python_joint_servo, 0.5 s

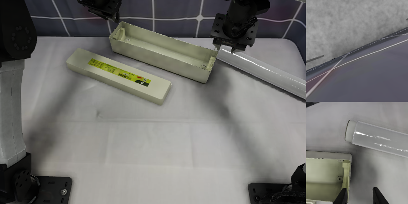R joints 24 106 88 -60 10 41, 371 -177 115, 25 -8 -96, -30 -95 0, 33. L joints -16 130 119 -60 3 7, 499 159 108, 30 -14 -94, -40 -92 1, 33. Camera -72 10 549, 52 2 -86, 3 -100 -1
right.servo_j([0.419, 1.856, 1.537, -1.052, 0.180, 0.711])
right.gripper.move(0.033)
left.servo_j([-0.281, 2.267, 2.081, -1.050, 0.047, 0.120])
left.gripper.move(0.033)

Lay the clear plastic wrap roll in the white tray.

right.servo_j([0.039, 1.652, 1.288, -0.869, -0.199, -0.414])
right.gripper.move(0.074)
left.servo_j([-0.087, 2.057, 1.867, -1.040, 0.185, 0.462])
left.gripper.move(0.034)
